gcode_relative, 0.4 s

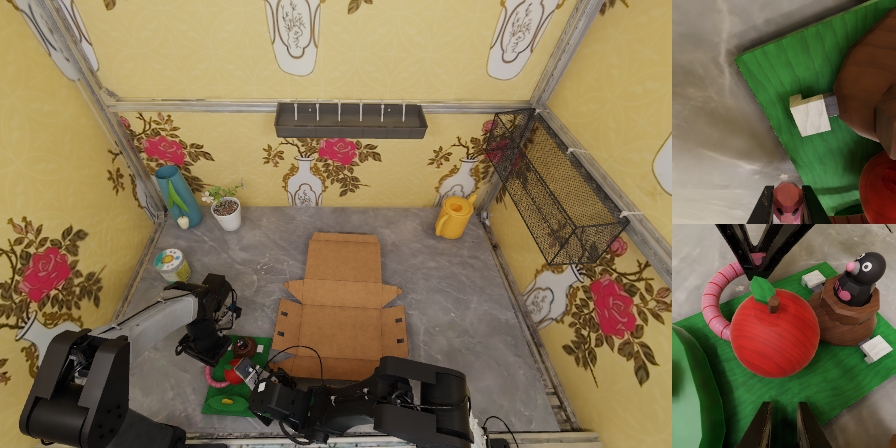R 152 159 19, 45 65 -61, 82 -57 0, 16. L 203 275 34, -18 9 -98, -43 -90 -1, 15. Camera -68 -16 845, 66 -2 -75, -2 -100 1

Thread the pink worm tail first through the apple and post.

T1 G91 G1 X0.0 Y0.0 Z0.0 A0.0 B0.0 C-0.1 S15.1
T2 G91 G1 X-3.4 Y1.8 Z-0.2 A-0.1 B0.1 C7.4 S0.0
